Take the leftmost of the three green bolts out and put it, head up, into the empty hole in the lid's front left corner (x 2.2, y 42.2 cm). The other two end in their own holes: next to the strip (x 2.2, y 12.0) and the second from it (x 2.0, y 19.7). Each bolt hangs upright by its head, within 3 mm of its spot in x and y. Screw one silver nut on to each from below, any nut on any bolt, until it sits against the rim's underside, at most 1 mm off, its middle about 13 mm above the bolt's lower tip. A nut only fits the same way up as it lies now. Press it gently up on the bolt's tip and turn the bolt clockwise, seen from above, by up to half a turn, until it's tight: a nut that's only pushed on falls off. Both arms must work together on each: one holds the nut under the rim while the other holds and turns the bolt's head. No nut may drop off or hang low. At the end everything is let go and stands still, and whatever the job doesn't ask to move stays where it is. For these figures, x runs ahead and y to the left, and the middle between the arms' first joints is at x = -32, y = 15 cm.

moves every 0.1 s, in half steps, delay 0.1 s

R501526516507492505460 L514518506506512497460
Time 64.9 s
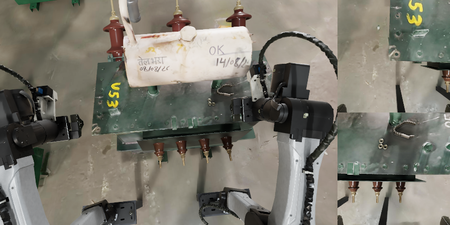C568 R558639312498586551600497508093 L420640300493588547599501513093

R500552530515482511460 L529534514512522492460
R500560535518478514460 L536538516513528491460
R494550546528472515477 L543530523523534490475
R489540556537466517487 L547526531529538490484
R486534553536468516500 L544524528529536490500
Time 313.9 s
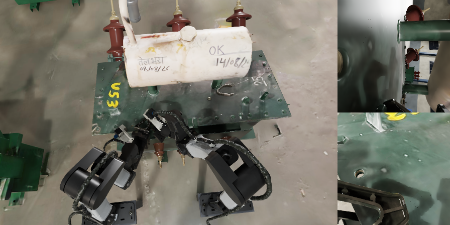C568 R473701321425549544553508584018 L473696322526525593508403524077

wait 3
L501498499
L501496499
hold
L501496499
hold
L503496500
L499496499
L496496496
L496496496
L496496496
L497496497
L497496497
L497494497
L497494497
L497494497
L497494497
L497494497
L497494497
L497494497
L497494497
R500500500500502500529 L497494497
R500500500500502500529 L497494497
R501498501500502500523 L497494497
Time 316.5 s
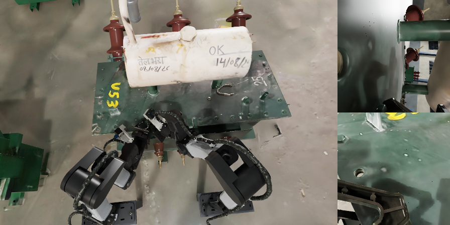C568 R473701321425549544554507584033 L472696322526525593508403523077

R496498496 L499496496
R496498496 L499496496
R494498497 L499496496
R496494498500490503500 L499494496
R496490498501480504500 L499494496
R494488497501472504500 L499494496
R492484500503468506500 L499494496
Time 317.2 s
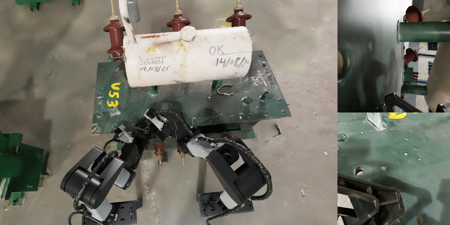C568 R474701321423549541550508586045 L472695322526524593507403523077

R492484500504462507500 L499494496
R489484499504456507500 L500494497
R489488499507452507500 L499494496
R489488497507450507500 L499494496
R490490492508450509500 L500494497
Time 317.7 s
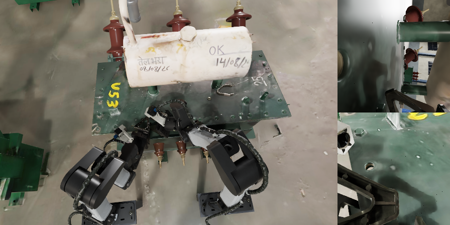C568 R473701321415548521530511595045 L472695322526524593507403523077

R491494490507450507500 L500494497
R492494488507450507500 L500492497
R493492490505448509500 L500492497
R499496487504462507495 L500492497
R503498486505476506495 L500494497
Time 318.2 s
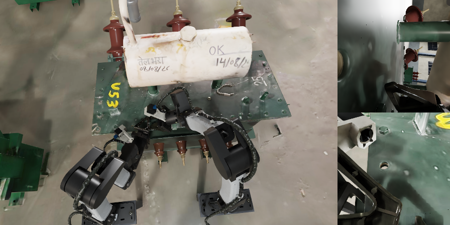C568 R472701321411546496501511599044 L472695322526524593507403523077

R503496486504488504500 L500492497
R500496494504494504500 L500494497
R499496499503496503460 L499494496
R499494501504498502460 L499494496
R497494503504498502482 L500494497
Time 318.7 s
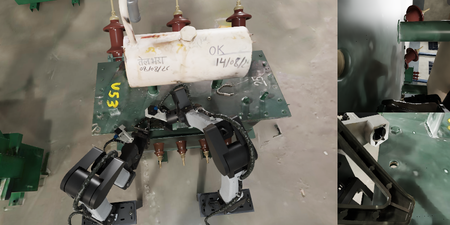C568 R472701320411544490494510599017 L472696321526525593507403524077

R499494501503498503485 L499494499
R498494504503498503485 L499494499
R497494503503498503485 L499492499
R497494503503514500490 L499494499
R498494504503530500490 L499494499
R501494507503544497490 L497494500
R501492510502552496490 L497494500
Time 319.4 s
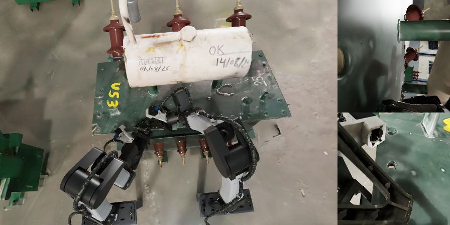C568 R472701320410543497501508600016 L473696321527525593508403524077

R501492510497556494490 L497494500
R502492511496558496490 L496494498
R502492511497560497490 L494494500
R502492511497560497490 L494494500
R505492512497562497490 L494492500
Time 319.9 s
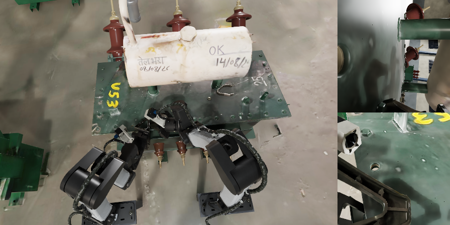C568 R473701320415546525532507595015 L473696321528525593508403524077

R505492512497560497490 L494492500
R505492512499546499490 L493494501
R507492510500530500490 L493494501
R507492507501518501490 L493494501
R505490506501510501490 L492494500
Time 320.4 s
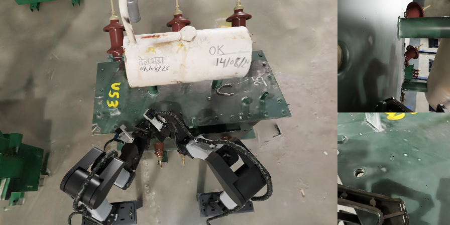C568 R473701321425549544555508583015 L473696321528525593508403524077

R500500500500500500490 L492494500
L491494502
L491494502
L493494501
L491494502
L491492502
L491492502
L491494502
L491494502
L491492502
L491492502
L491492502
R497478508507502505490 L491494502
R491456517514502512490 L491494502
R486434523520502517490 L493494501
R482414530527502521490 L493494501
R480414529527500521490 L491494502
R480416529527500521490 L491494502
R479416527526500520490 L493494501
R479416527527500521490 L491494502
R479416527527500521490 L491494502
R479416527526500520490 L492494500
R479416527527500521490 L493494501
R479416527527500521490 L493494501
R479416527526500520490 L492494500
R479416527526500520490 L490494501
R479416527526500520490 L490494501
R479416527526500520490 L492494500
R479416527527500521490 L492494500
R482416527526500520490 L492496500
R482418527525500521490 L490496501
R480418526525500521490 L490496501
R480418526526500520490 L492494500
R479418525526500520490 L492494500
R480418526525500521490 L491494502
R480418526525500521490 L485512495496494504513
R480418526526500520490 L478530488488492508513
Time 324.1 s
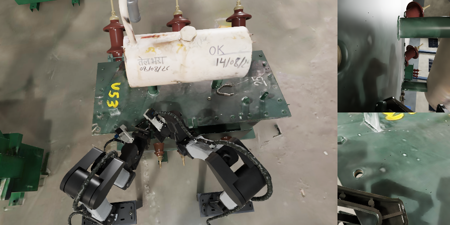C568 R473701321425549545555508583015 L473695321529524593507403523079

R486434532522504515490 L477534483487492509507
R492450539518508511490 L474542480484492509500
R492448539519508512490 L468542465484492509500
R492448539519508512490 L462542456484492509500
R491448538519508512490 L460544453484492509500
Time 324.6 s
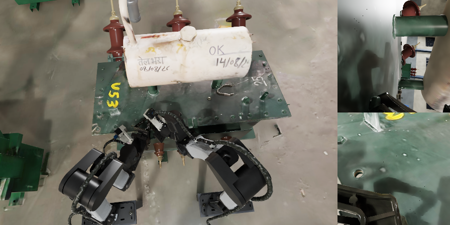C568 R473701321426550545555508583015 L473693319530522593506402521090

R491446538519508512490 L461554463481490512500
R491448538519508512490 L463550469481490512500
R491448538519506512490 L466548472481490512500
R491446538519508512490 L467544470483490511500
R491448538519508512490 L467542470483490511500
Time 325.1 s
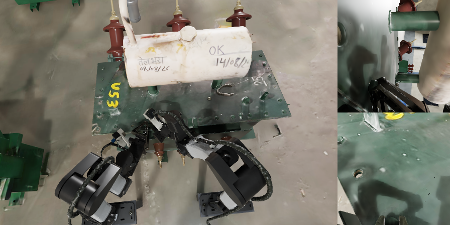C568 R473701321426550545555508583015 L472691315533519593505402518090

R491446538521506514490 L467546470483490511500
R491446538521506514490 L467550470481490512500
R493446536521506514490 L467556476480490513500
R493448536521506514490 L468554480480488513500
R491446538521506514490 L470556484481488512500
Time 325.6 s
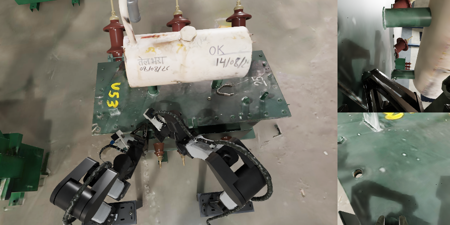C568 R473701321426550545555508583015 L472688312534517592504401516090

R493446536521506514490 L468560486480488513500
R493446536521506514490 L467562484478486515500
R493448536521506514490 L467562484478486515500
R493448536521506514490 L465562486478486515500
R493448536521506514490 L465562486478486515500
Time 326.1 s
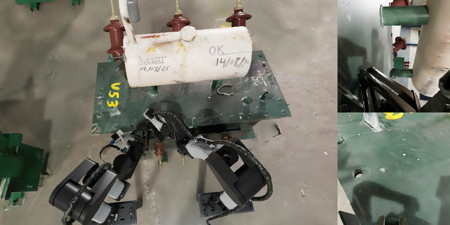C568 R473701321426550545555508583015 L473688312535516592504401515090

R493446536521506514490 L464562487478486515500
R493446536521506514490 L464564487478486515500
R491448535521506514490 L464562487478486515500
R491448535521506514490 L464562487478486515500
R493448536521506514490 L464562487478486515500
R493448536521506514490 L464562487478486515500
R491448535521506514490 L464562487478486515500
R491448535521506514490 L469560487480488513500
R491448535521506514490 L476552492481490512500
R493448536521506514490 L482544495484492509500
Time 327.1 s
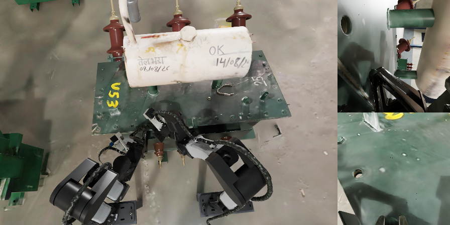C568 R473701321426550545555508583015 L471690311533519592505402519090

R493448536521506514490 L486536497487494509500
R491448535519506512490 L486536497485494508500
R491448535519506512490 L487536495485494508500
R491448535519506512490 L489536497485496508500
R491448535519506512490 L489536497485496508500
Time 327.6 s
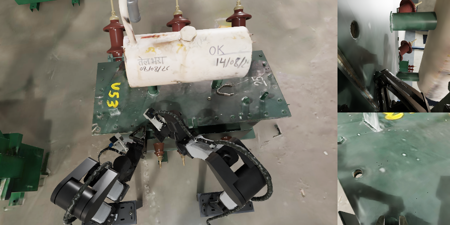C568 R473701321426550545555508583015 L470691311531520593506402519090

R491448535519506512490 L490536495485496508500
R491448535519506512490 L490536495485496508500
R491450535519506512490 L490536495485496508500
R497472524514506506490 L490536495485496508500
R504496513506506500490 L490536495485496508500
R510518505499506496490 L490536495485496508500
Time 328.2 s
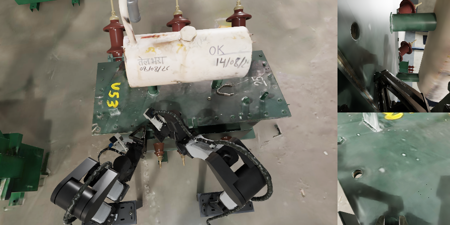C568 R473701321426550545556508583015 L470691311531520593506402519090

R516540496492506491490 L492536494485498508500
R516538496493506490490 L495536494487500506500
R516538496493506490490 L495536494485500508500
R516538496493506490490 L495536494487500506500
R516538496493506490490 L495534494487500506500
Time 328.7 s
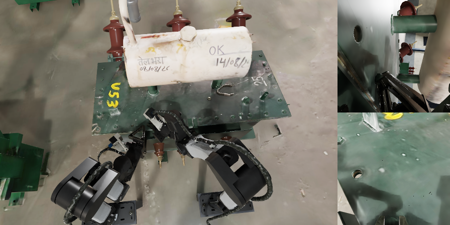C568 R473701321426550545556508583015 L470691311530520593506402520090

R515540492493506490490 L495532494487500506500
R513540488492504491490 L495530494487500506500
R513540488492504491527 L495530494487500506500
R513540488493504490527 L495530494487500506500
R512540486492504491522 L495532494487500506500
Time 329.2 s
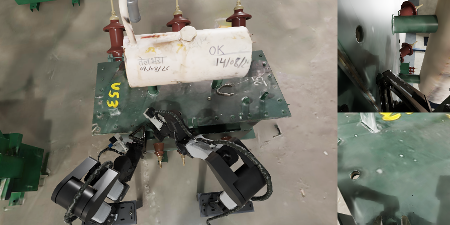C568 R474700323427549548558506581030 L470692311530521593506402520090

R506550468483496491500 L495530494487500506500
R503556456481492491500 L495530494487500506500
R501558453478490490500 L495532494487500506500
R496526455480488493500 L495532494487500506500
R491496454482484495500 L496532493487500506500
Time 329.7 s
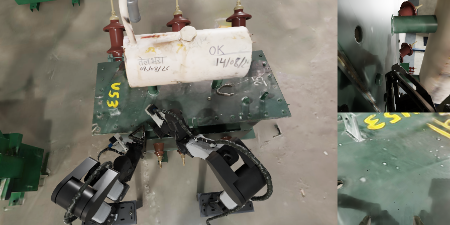C568 R475698326430547554562502578041 L470691311530521593506402520090

R508482444485482498500 L496532493487500506500
R527480429486482499500 L496532493487500506500
R529516425480482496500 L495532494487500506500
R519560423474480489500 L495532494487500506500
R505588425467480484500 L496530496488500505500
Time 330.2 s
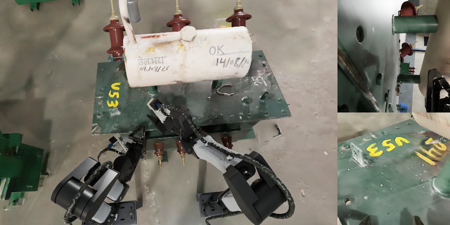C568 R477682328427537558562500578041 L469692311530521593506402520090

R502592428467482484500 L497528494488500505500
R503588432468482486500 L497528494488500505500
R502586434468482486500 L496528496488500505500
R502586434468482486500 L496528496488500505500
R502586434469484487500 L497528494488500505500
